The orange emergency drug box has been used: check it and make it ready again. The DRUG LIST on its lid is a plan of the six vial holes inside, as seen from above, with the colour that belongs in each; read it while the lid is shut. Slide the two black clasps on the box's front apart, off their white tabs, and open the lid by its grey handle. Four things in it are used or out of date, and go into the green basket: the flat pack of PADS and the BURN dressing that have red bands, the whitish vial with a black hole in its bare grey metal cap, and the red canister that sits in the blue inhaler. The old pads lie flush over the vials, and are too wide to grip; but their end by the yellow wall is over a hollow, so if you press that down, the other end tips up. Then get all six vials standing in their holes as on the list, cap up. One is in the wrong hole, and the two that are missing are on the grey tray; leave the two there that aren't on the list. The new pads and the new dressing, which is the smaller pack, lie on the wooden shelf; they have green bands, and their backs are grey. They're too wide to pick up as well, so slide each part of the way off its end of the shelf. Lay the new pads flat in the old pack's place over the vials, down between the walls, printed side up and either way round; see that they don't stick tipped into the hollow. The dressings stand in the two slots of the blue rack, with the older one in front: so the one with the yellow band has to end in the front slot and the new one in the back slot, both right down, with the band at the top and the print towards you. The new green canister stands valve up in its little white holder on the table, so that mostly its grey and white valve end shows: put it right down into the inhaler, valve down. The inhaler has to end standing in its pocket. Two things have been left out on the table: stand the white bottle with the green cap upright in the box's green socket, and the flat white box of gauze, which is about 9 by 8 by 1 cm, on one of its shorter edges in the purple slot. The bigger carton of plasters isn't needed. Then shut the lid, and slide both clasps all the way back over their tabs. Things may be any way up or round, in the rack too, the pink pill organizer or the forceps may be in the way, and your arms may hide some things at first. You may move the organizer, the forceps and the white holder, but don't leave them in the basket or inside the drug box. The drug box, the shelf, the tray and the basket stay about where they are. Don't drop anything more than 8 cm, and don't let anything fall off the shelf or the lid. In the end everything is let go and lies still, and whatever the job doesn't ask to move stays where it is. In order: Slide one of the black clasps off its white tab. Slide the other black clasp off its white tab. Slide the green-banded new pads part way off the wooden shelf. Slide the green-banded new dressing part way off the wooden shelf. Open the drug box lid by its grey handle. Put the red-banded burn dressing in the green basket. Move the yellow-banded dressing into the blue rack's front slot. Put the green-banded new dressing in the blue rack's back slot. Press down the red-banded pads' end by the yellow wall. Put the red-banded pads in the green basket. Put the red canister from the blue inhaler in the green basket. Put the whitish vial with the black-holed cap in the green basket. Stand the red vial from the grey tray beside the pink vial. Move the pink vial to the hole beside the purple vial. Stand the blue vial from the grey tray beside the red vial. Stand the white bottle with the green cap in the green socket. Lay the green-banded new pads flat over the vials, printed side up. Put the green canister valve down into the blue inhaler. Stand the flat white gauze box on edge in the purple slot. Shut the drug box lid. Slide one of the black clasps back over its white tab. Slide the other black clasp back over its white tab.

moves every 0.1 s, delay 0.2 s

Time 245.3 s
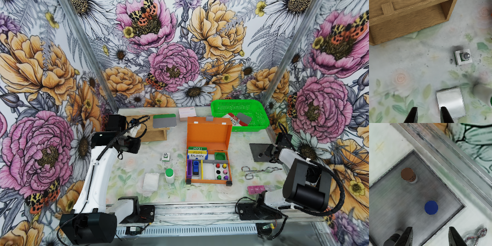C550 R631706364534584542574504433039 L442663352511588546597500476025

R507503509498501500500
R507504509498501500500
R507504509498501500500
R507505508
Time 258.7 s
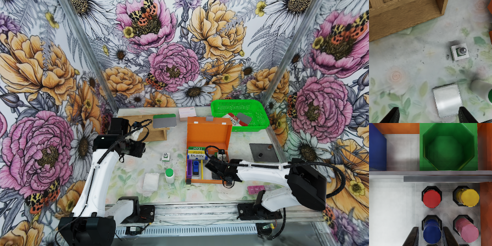C550 R549711341503589546600499496025 L447667347515589544595499469071

R508483486498501497500 L525512485503507500500
R509478486499500498500 L525513486504506499500
R511476488 L526514487505506499500
R511478490499499497500 L525513487505506499500
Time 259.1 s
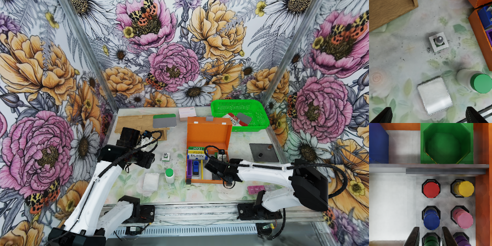C550 R549707338504589545600498496025 L456671339520588542591499458079

R520477496 L526513488505506498500
R530476501499498497500 L527514489506505498500
R533476503499498498500 L526515490505505498500
R536475505499497498500 L526515491505505497500
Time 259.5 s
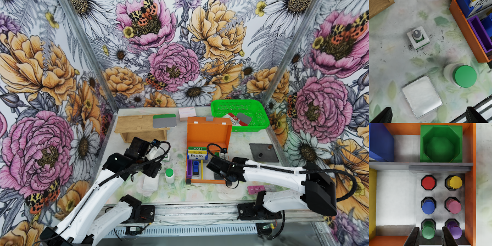C550 R551700337503589545600498496025 L465678332526588540585499447079

R535476505498495498500 L526515493505505497500
R533479505498495498500 L525514495506505496500
R533477505498494498500 L520514500505503497500
R532476505498493498500 L515513508504499497500
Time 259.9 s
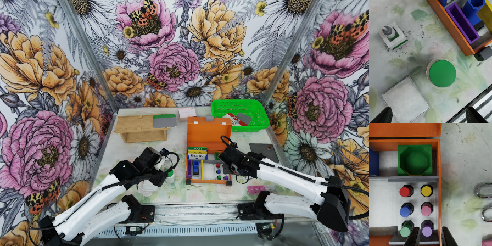C550 R563692341503589545600499494025 L473686326531588537578499437079

R530477505498493499500 L512512511504498498500
R529477505499493499500 L509506509504498498500
R529477505499492500500 L506502506503499499500
R527478505499493500500 L504498504503499499500
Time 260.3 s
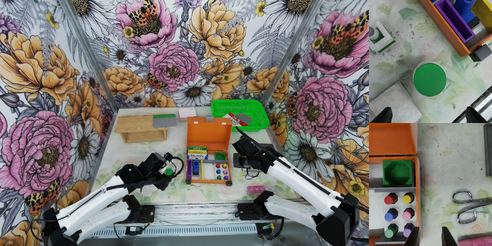C550 R573684345503589545600499494025 L476691326531587537578499437079

R528476506499493500500 L503498504
R527476506500492500500 L502498504
R526477506500492500500 L502498504
R526478507499492500500 L502498504
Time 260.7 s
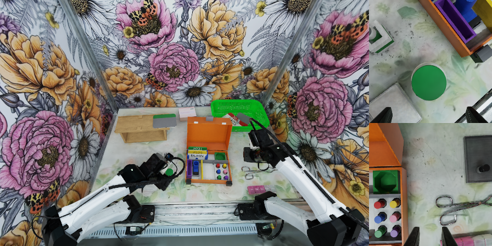C550 R584676348503589546600500493025 L476691326531587537578499437079

R526478507499492501500 L502498504
R525478507499493501500 L502498504
R521481506500494501500 L502498503
R515485505500494500500 L502499502
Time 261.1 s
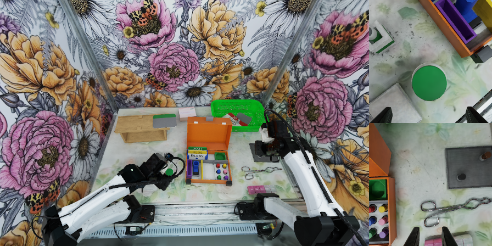C550 R596668352504589546600500491025 L476691327531587538578500438079

R512489504500495500500
R510491503500496500500
R508492503501497501500
R506493502
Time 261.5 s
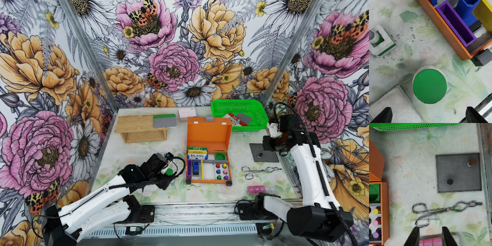C550 R602663354504589545600499493025 L477691327531586540578500438079

R505494502
R504494502501498501500
R504494503
R505494503501499501500
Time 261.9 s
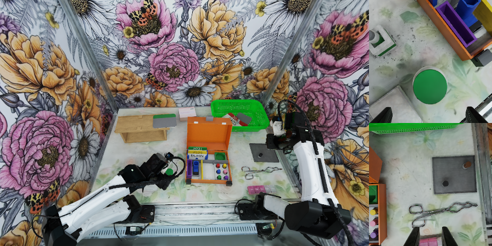C550 R605661355504589546600499493025 L477691327531586540578500438079

R504496502
R501497501
hold
R498498500
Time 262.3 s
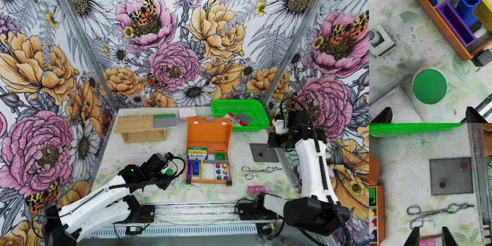C550 R606660355504589546600499492025 L477691327531586540578500438079

R498499500
hold
hold
hold
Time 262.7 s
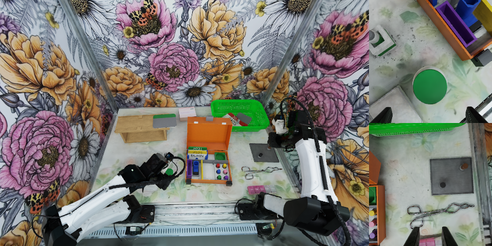C550 R606660355503589546600500493025 L477691327531586540578500438079

hold
hold
hold
L501502501
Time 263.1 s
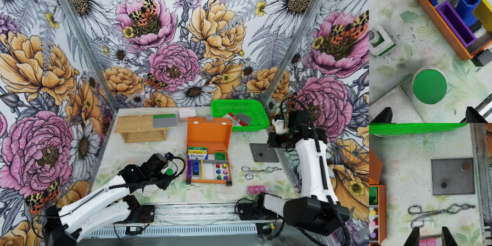C550 R606660355502589546600501494025 L477691327531586540578500438079

L503505502500501499500
L504505503
L505505504
L507504505
L507504505
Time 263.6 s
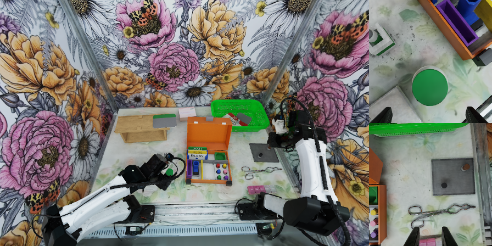C550 R606660355502589546600501494025 L477692327531586540578500438079

L506504505
L506505505
L506504504
L506504505501501497500
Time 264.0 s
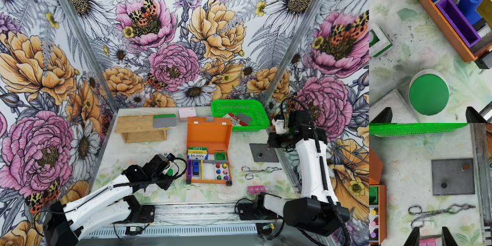C550 R606660355502589546600500494025 L478695328530587539578500438079

L506504506502501497500
L506504506
L505504506
L506504507
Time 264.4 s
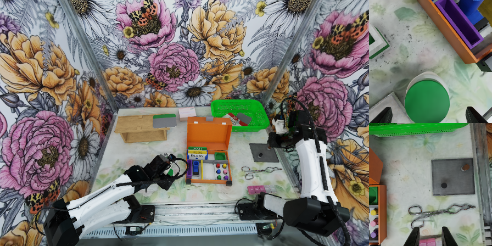C550 R606660355502589546600500494025 L479698329531587539578500438079

L505504507
L505504507
L505504507
L505503507
